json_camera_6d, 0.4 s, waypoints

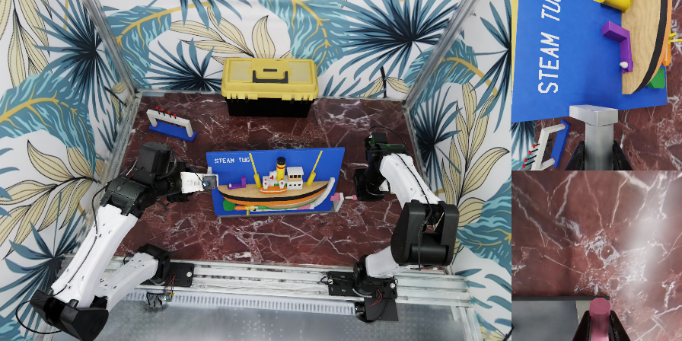R 332 81 978, 0 49 87, 4 87 -49, 14. L -161 21 848, 47 -9 88, 4 100 9, 22. Camera 979, 1 -50 -87
{"right": {"position": [0.332, 0.081, 0.978], "rotation": [0.999, -0.036, 0.025, 0.044, 0.868, -0.494], "gripper": 0.014}, "left": {"position": [-0.161, 0.021, 0.848], "rotation": [0.883, 0.008, -0.470, 0.036, 0.996, 0.085], "gripper": 0.022}}

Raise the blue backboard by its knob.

{"right": {"position": [0.332, 0.082, 0.978], "rotation": [0.999, -0.036, 0.026, 0.044, 0.868, -0.494], "gripper": 0.000}, "left": {"position": [-0.159, 0.038, 0.838], "rotation": [0.884, 0.012, -0.467, 0.035, 0.995, 0.093], "gripper": 0.000}}
